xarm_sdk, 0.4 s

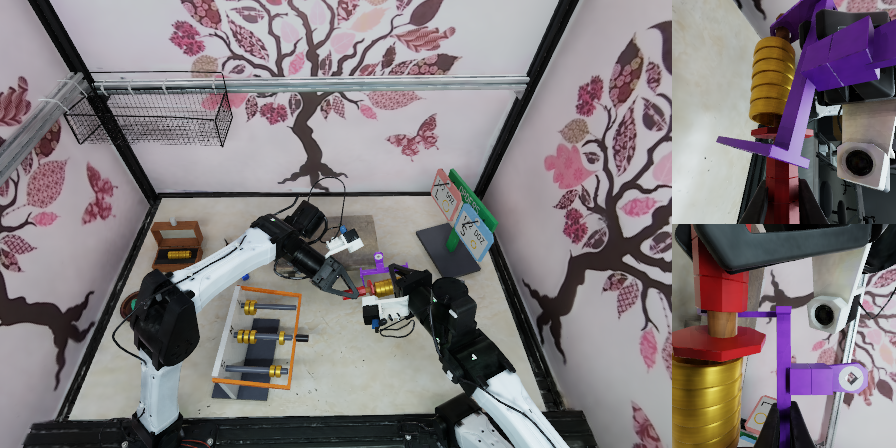R 272 -189 257, 89 38 -27, 21 18 96, 8. L 240 -95 222, -47 -79 -38, -50 -11 86, 20. Camera -124 -51 889, 64 -2 -77, -2 -100 0
right.set_servo_cartesian([271.9, -188.9, 256.6, 105.7, 4.5, 114.4])
right.set_gripper_position(77)
left.set_servo_cartesian([239.6, -95.1, 221.8, 114.2, -20.1, -39.7])
left.set_gripper_position(180)

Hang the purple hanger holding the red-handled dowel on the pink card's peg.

right.set_servo_cartesian([268.7, -184.7, 254.5, 106.2, 3.8, 117.9])
right.set_gripper_position(0)
left.set_servo_cartesian([238.7, -94.4, 221.4, 114.2, -19.6, -39.7])
left.set_gripper_position(0)
